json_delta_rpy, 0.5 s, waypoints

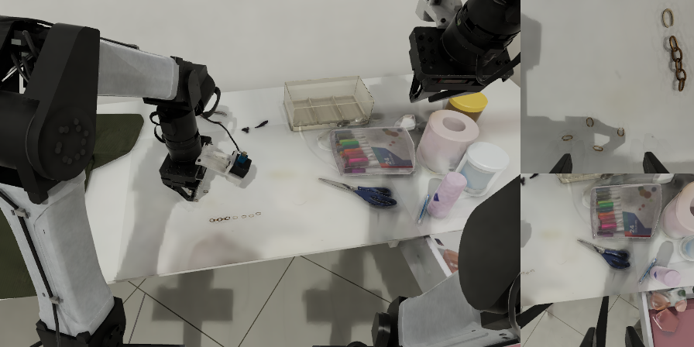R 273 -236 285, 40 5 -92, 4 -100 -4, 23. L 326 116 36, 4 -1 -100, -98 21 -4, 55. Camera -130 -22 560, 68 1 -73, 1 -100 -1

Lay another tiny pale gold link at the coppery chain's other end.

{"right": {"position": {"x": -0.4, "y": -2.1, "z": 8.9}, "rotation": {"roll": -0.9, "pitch": -2.1, "yaw": -1.0}, "grip": 0.26}, "left": {"position": {"x": -9.5, "y": 1.9, "z": -8.0}, "rotation": {"roll": 1.0, "pitch": 2.7, "yaw": -0.8}}}
